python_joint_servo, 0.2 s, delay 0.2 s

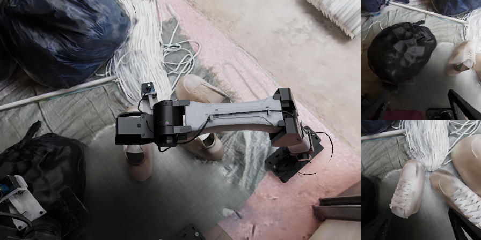R joints 55 120 118 -75 21 78, 312 81 187, 42 -4 -91, -41 -90 -15, 95. L joints 35 79 101 -85 16 33, 258 373 322, 51 3 -86, -2 -100 -5, 95. Camera 88 157 933, 24 -19 -95, -62 -78 0
right.servo_j([0.954, 2.096, 2.066, -1.313, 0.372, 1.359])
right.gripper.move(0.095)
left.servo_j([0.602, 1.376, 1.768, -1.489, 0.273, 0.570])
left.gripper.move(0.095)

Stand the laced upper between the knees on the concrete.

right.servo_j([1.024, 2.290, 2.302, -1.386, 0.462, 1.494])
